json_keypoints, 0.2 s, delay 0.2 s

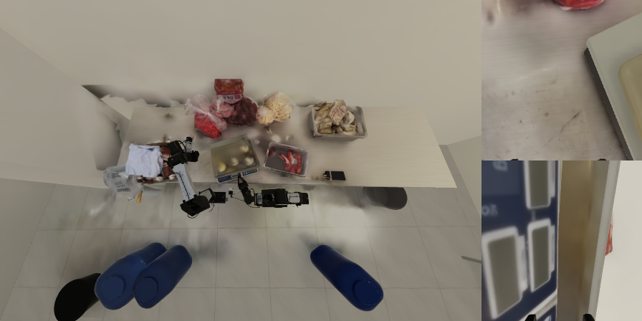R 141 101 93, 91 42 -3, 4 -2 100, 31. L 275 399 230, 48 -6 -87, -11 -99 1, 50. Camera -30 58 1085, 29 3 -96, 1 -100 -3
{"right": {"points": [32.4, 50.7, 96.4, 140.4, 101.2, 67.9, 142.3, 100.4, 118.5]}, "left": {"points": [216.6, 406.1, 334.4, 270.6, 364.2, 229.8, 278.5, 433.4, 229.3]}}

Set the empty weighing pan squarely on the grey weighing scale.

{"right": {"points": [32.9, 48.3, 103.5, 143.0, 95.5, 91.2, 143.8, 94.6, 111.1]}, "left": {"points": [216.6, 406.3, 334.4, 270.4, 364.0, 229.7, 278.4, 433.8, 229.2]}}
